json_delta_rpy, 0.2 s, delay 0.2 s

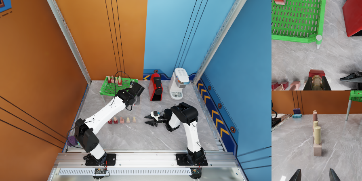R 272 -12 43, 1 100 -8, 100 -1 -1, 41. L 342 92 235, 60 -3 -80, -4 -100 0, 15. Camera -124 66 892, 64 0 -77, 0 -100 -1

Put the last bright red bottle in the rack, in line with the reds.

{"right": {"position": {"x": 1.7, "y": 15.4, "z": -1.0}, "rotation": {"roll": -0.5, "pitch": 0.0, "yaw": -0.4}}, "left": {"position": {"x": 29.5, "y": 35.2, "z": 0.4}, "rotation": {"roll": 0.0, "pitch": 0.1, "yaw": -1.0}, "grip": 0.00}}
